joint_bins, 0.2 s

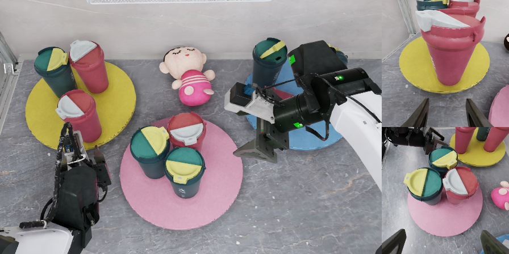R joints 15 104 97 -62 -44 -62, 359 -83 233, 6 74 -67, 100 -9 -1, 93. L joints -20 92 22 46 -32 -13, 378 263 100, 91 23 -35, 25 -97 1, 51. Camera -4 -6 866, 51 3 -86, 1 -100 -2

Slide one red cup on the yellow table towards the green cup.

128 128 128 128 128 128 254 124 131 130 127 126 127 135
